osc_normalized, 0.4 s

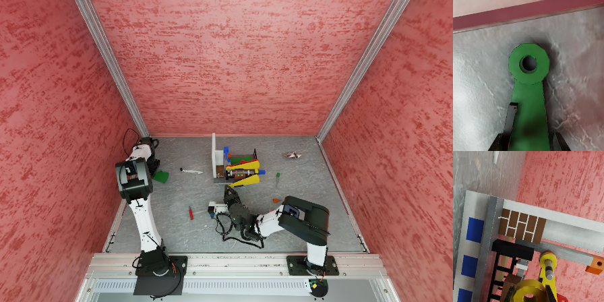R 293 39 120, 95 28 -13, 6 25 97, 26. L 437 460 15, 4 20 -98, 98 -19 0, 39. Camera -126 56 892, 64 -1 -77, 0 -100 1

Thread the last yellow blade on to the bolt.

[0.071, -0.015, 0.015, -0.008, -0.025, -0.029, 1.00, 0.000, 0.000, 0.000, 0.000, 0.000, 0.000, 1.00]
